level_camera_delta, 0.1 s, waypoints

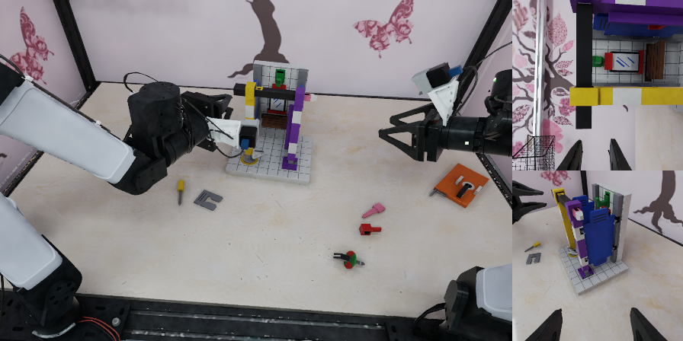R 263 354 496, -76 33 57, 61 5 79, 59. L -49 351 556, 51 6 86, 0 100 -7, 26. Camera 543, 2 69 72, 100 -3 0

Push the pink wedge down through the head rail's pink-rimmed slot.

R504528504459521508501 L486527497462513484511
